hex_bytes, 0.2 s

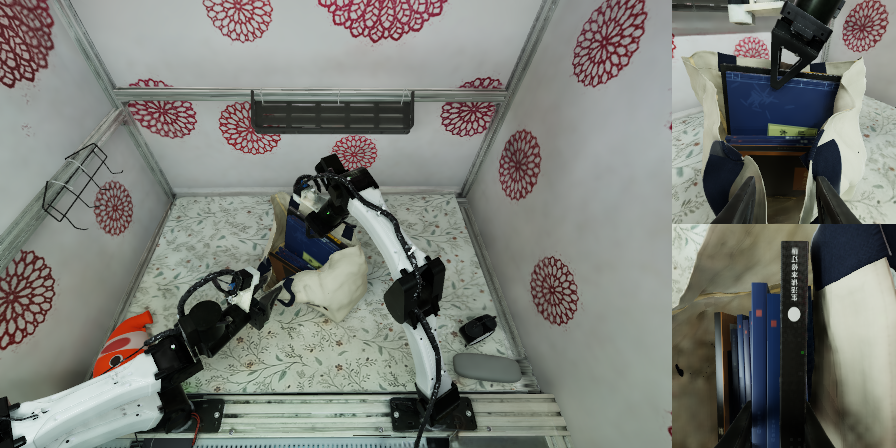R -57 653 521, -47 87 15, 61 19 77, 30. L -156 662 361, 56 17 81, 82 1 -57, 44. Camera 881, 0 77 64, 100 0 0

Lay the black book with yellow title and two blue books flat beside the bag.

8648487727FF8938A7FFF800800800800800800FFF
